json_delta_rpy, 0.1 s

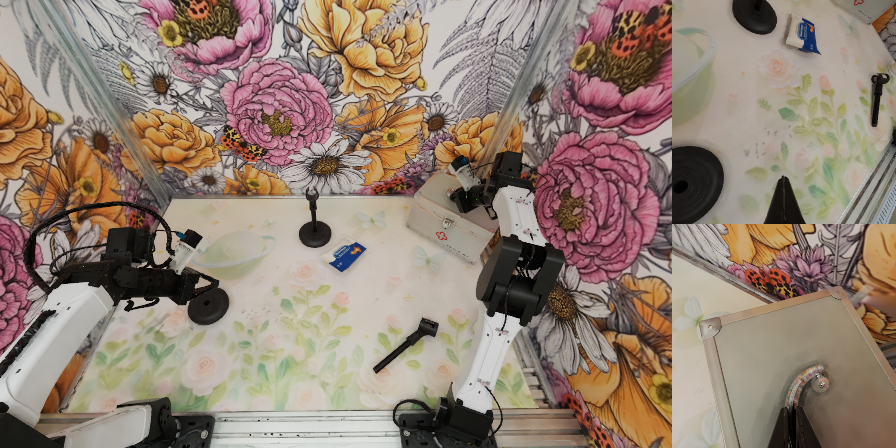R 565 -427 182, 67 24 -70, 45 -88 13, 9. L 269 221 193, 36 -62 -70, -53 -75 39, 0. Camera -68 -61 797, 65 -1 -76, -1 -100 0

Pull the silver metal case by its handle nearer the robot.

{"right": {"position": {"x": -5.6, "y": -0.3, "z": 0.5}, "rotation": {"roll": 0.0, "pitch": -0.4, "yaw": -3.9}, "grip": 0.00}}
